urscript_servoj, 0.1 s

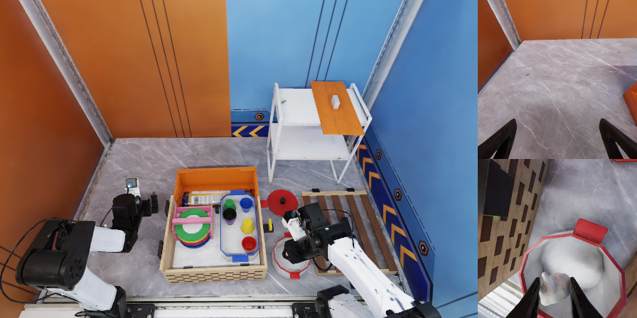R joints 16 58 32 -49 -16 -1, 169 -211 72, 18 32 -93, 35 -91 -25, 34. L joints -3 92 21 45 -11 0, 383 320 82, 90 16 -41, 13 -99 -9, 97. Camera -140 -52 891, 65 0 -76, -1 -100 -1
servoj([0.2736, 1.0043, 0.5610, -0.8607, -0.2776, -0.0245]) # right
rq_move(167) # right
servoj([-0.0505, 1.5971, 0.3677, 0.7909, -0.1954, 0.0080]) # left
rq_move(1) # left

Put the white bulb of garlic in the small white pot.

servoj([0.3102, 1.0398, 0.4910, -0.7119, -0.2689, 0.0017]) # right
rq_move(174) # right
